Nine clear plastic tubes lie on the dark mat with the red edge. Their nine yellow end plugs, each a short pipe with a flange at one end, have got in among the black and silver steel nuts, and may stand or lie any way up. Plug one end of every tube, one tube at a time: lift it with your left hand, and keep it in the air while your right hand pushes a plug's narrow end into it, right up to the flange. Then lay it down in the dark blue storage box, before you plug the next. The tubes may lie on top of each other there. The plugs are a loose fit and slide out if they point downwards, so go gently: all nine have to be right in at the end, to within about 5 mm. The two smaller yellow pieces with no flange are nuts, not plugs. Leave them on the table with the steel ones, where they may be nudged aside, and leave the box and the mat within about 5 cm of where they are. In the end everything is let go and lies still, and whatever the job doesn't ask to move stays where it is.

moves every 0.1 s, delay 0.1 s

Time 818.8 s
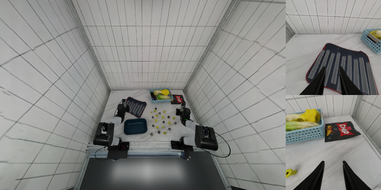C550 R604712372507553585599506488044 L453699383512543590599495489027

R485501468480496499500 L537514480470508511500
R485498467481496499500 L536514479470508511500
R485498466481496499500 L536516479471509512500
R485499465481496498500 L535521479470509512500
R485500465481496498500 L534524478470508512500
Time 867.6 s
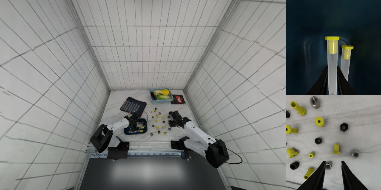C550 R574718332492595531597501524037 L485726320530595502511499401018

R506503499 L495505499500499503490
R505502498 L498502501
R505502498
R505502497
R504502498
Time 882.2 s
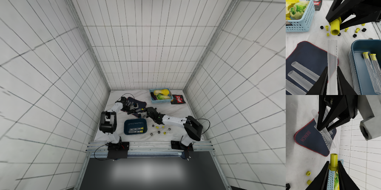C550 R499692363446544572490412547021 L481704360576565506509499400018

R499495501
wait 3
R499501501
R496502501
R494502502500500499490
R494503502
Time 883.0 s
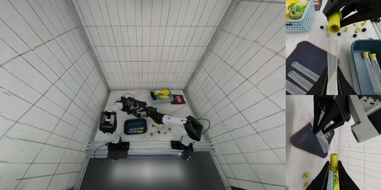C550 R498690363445542572492411546021 L481704360576565506509499400018

R496506501
R499508500
R500508500
R500507500
R500507500
R500507500
R500505499
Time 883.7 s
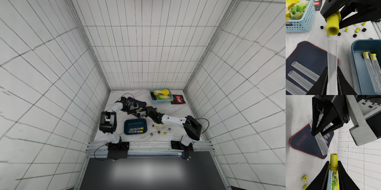C550 R496690363444542572492411545021 L481704360576565506509499400018

R500502499
hold
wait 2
R500506500499501498490 L497504501502501504490
R500510501499501497490 L494507502504502507490
R500513501498501497490 L495506502504502506490
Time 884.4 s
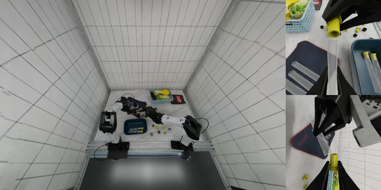C550 R496691363445543571491412546021 L480705360575566506509499400018

R500514501498501497490 L496504501503502504490
R500512501 L498502501502502502490
R500511501499500498490
R500511501499500498490
R500511501499500498490
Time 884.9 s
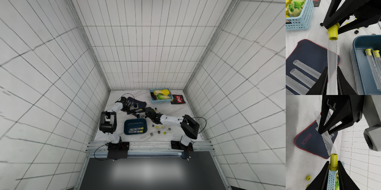C550 R496696363447547570487413548021 L479706360573568507507502400018

R499507500501500497490 L500500500
R497504500503500496490 L502499500499500499490
R496502500506500494490 L502498500
R496501501509500492490 L502498500
R497500501511499490490 L502498501
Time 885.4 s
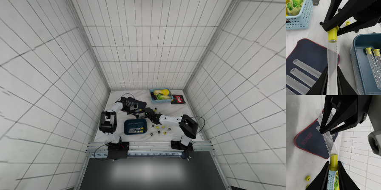C550 R495697363449547572484412545021 L479706360572569507507503400018

R497500501512499488490 L503498501
R497499501513498487490 L503497501
R496499500514498486490 L504497501
R495499500515497486490 L504498501
R494499500515497485490 L503498501
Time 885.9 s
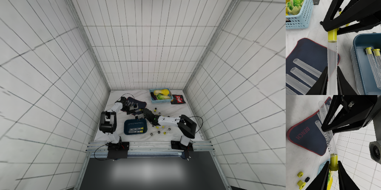C550 R494697364454542578470410531021 L478707360572569507507502400018

R493500500514496485490 L502498501
R493500500514496485490 L502497500
R492500500512495486490 L502497500
R491500500511495486490 L502498500
R493502499509496487490 L502499500
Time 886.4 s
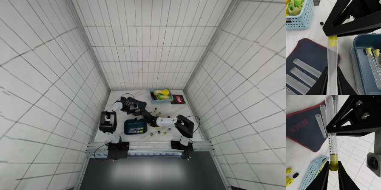C550 R492696364458537583453413515021 L478706361572569507507502400018

R494504499507496487490
R496504499504497491490
R499504500502499494490
R500503500501499496490 L499502500
R500503500 L498502501
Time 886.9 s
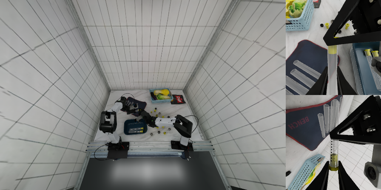C550 R490696363458535584443418507021 L479705361574567506507502400018

R500503500 L498502500
R500504499 L499502500
R500503499 L499502500
R500503499 L498502500
R500503499 L499502500
R500503499 L499502500
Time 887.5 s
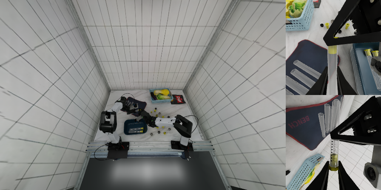C550 R490696364459536584442419506021 L479705361574567506507502400018

R500503499
R500502500
hold
hold
R500501499500500500534
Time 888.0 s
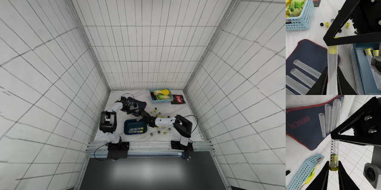C550 R490697364459536584442419506021 L479706361573568506507502400018

R500501499500500500534
R503499495500500500523
R506495492
R511490483 L498493497
R517486476 L498485497
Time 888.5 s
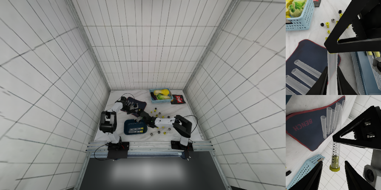C550 R490698362458537583440420506053 L479706361573568507507503400018

R528478476495504503490 L496471492499499503490
R535473481490506505490 L496458488500499506490
R532478491491507505494 L495462489501499506490
R537490494486507503500 L497466478499499509490
R541502495481507500500 L497474468496499511490
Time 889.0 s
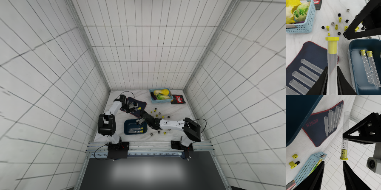C550 R496692353459542581441420511044 L478696359570570508507504400018

R536505496483506500500 L497482470496499510490
R539500497482507502500 L497487466497498511490
R539497497480507503500 L497495463497498512490
R533495498483506503500 L497501467497498511490
R534493499482506504500 L497512465496497511490
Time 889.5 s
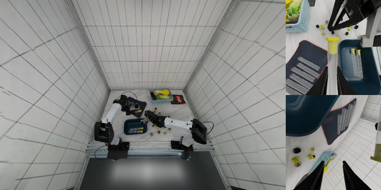C550 R510695352466561572439428532044 L480689347562578507506503400018

R535496497480506504500 L497521466496496513490
R530497497483505504500 L497520472497497511490
R533497497482506504500 L498523478499497511490
R534499496481506504500 L498528483500496512490
R528497496484505504500 L497526486500496510490
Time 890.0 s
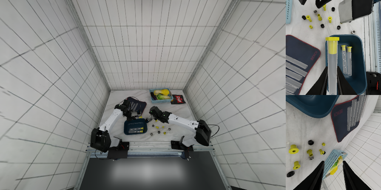C550 R522696354472575560442437551044 L481696334552586502507499400018

R531497497483505504500 L499529488501497511490
R532498495481505504500 L498531493502496511490
R526497494484504504500 L498526496503496510490
R529499495483504503500 L498530498502496510490
R531504494480504503500 L499534501503496511490
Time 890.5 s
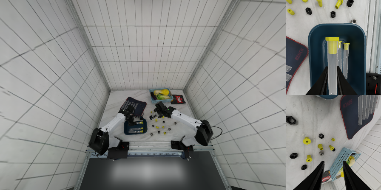C550 R534698355476586545447449568044 L482708327540592499507496400018

R525503494483502502500 L498530501502497509490
R529509495481503501500 L498533502502497510490
R531514492478502501500 L498533506503497509490
R535518493474503501500 L499531506503497507490
R538519494473504501500 L499526506502498505490
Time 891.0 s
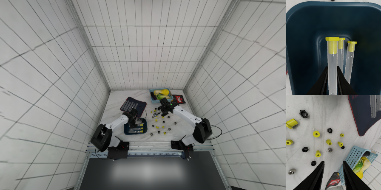C550 R545701357478594527453465581044 L482721325530595499509496400018

R524513490480502502500 L499513508503498502490
R518513486481501503500 L500509507503498501490
R516513486482501503500 L499508504503499501490
R516514489482502503500 L497509502
R514510491486502502500 L497508501
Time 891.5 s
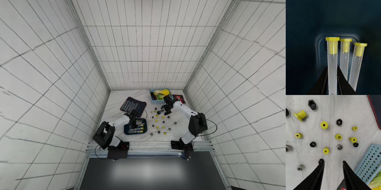C550 R555708358479598506458485589044 L483725326529596501511498401018

R508508489489501502500 L497507501
R504506489491501502500 L497506500
R504507490491501502500 L497506500
R504508490491501502500 L496506499
R504507491492502502500 L496506500
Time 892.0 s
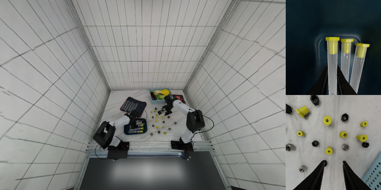C550 R558713357479598497459494591044 L483726327529596502510499401018

R504505492492502502500 L496506499
R504505492492502502500 L496506500
R504505492493502502500 L496506499
R504502491494502502500 L496506499
R503499491495502502500 L496505499
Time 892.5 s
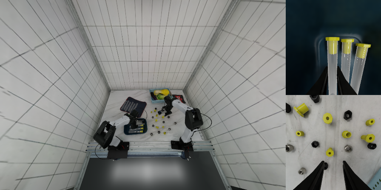C550 R559717357479598492460499591044 L483727327529596502511499401018

R502499491495501502500 L496505499
R502499491495501502500 L497504500
R503499491495501502500 L498502500
R503498491495502502500
R503498492496501501500
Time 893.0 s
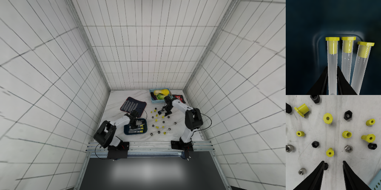C550 R559717357478597491460499592044 L482728327527596502511499401018

R501499493497501501500
R500499495
R500499497
hold
hold
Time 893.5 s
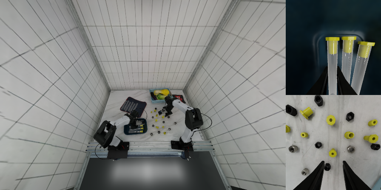C550 R559717355477597488461502592044 L482728327527596502511500401018

hold
hold
R501503499 L500500500500500500514
R501505499500499500500 L500499500500500500506
R500507500501498500500 L499488500
R499507503502497500500 L498476500
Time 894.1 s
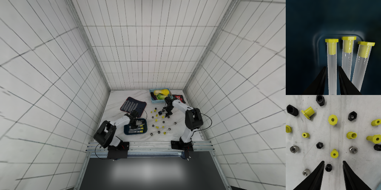C550 R560718354477597487461503592044 L482728327527596502511499401025

R498508503502497500500 L497462500
R498508504502497500500 L497450503
R498508504502497500500 L495454501
R498509503501497500500 L492456500498495501500
R498510503501497500500 L489458500497490502500
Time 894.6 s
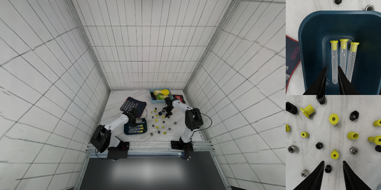C550 R560719354477597487459502591044 L482715328528596505511501401023

R498511503501497500500 L489458502497488501500
R498512502500497500500 L488460512498484501500
R498513502500497500500 L487462520498481501500
R498512502500497500500 L487468523499481501500
R498512502501497500500 L488478530498481502500
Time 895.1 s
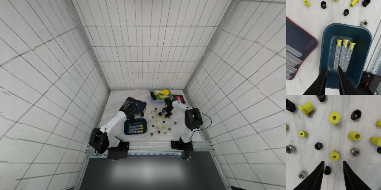C550 R560721354477597487457502590044 L480699333528596508527501404023

R497511502501497500500 L488487535498480502500
R497511502501497500500 L489491537498481502500
R496513502500496500500 L490495540499480501500
R496515502500496499500 L491498543501480500500
R496516501500496499500 L492500542501481500500
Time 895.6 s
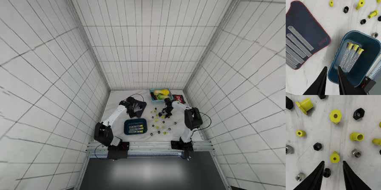C550 R560723354477597487455502590044 L477696346523597512549499413023

R496513501500497500500 L493504545502480500500
R496509501501497500500 L494505549503479500500
R496507502501497500500 L494506548504480500500
R496506502 L494509549504479500500
R496506501 L494512548504479500500
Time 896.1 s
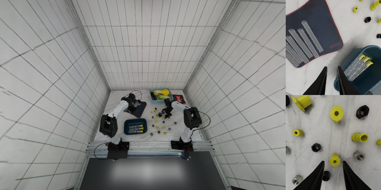C550 R560725354478596486454502589044 L475701360519597515568498427023

R496506501 L495512547504480500500
R497505501 L495515546505479500500
R498504500 L495515544505480500500
L495514541505481500500
L495510535505484500500
